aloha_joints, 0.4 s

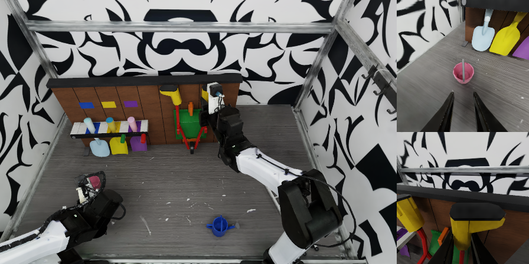R joints 27 93 61 31 8 -1, 471 -97 309, 95 32 -2, 32 -95 0, 28. L joints -41 52 15 -20 -54 -52, 227 290 85, 76 41 -51, 48 -88 -1, 36. Camera -127 -58 870, 63 -2 -78, 0 -100 2
[-0.714, 0.910, 0.262, -0.350, -0.939, -0.907, 0.38, 0.469, 1.621, 1.067, 0.538, 0.142, -0.010, 0.29]

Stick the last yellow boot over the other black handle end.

[-0.714, 0.910, 0.262, -0.350, -0.939, -0.907, 0.37, 0.471, 1.619, 1.074, 0.540, 0.143, -0.013, 0.48]
